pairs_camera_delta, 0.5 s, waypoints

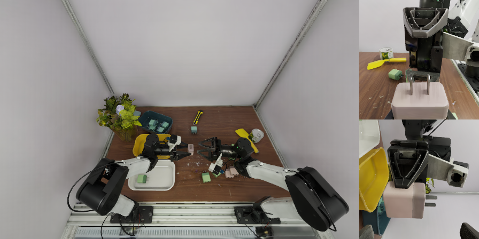R 103 143 645, -99 -8 10, -2 -65 -76, 86. L 45 154 660, 100 1 0, -1 74 -67, 40. Camera 799, -2 -64 -77

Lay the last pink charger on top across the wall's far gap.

R: position x=+1 y=-2 z=+0 rotation rx=+0.5 ry=+0.2 rz=+0.8 grip=+1 | L: position x=+2 y=-10 z=-6 rotation rx=+2.4 ry=+0.7 rz=-1.2 grip=-21
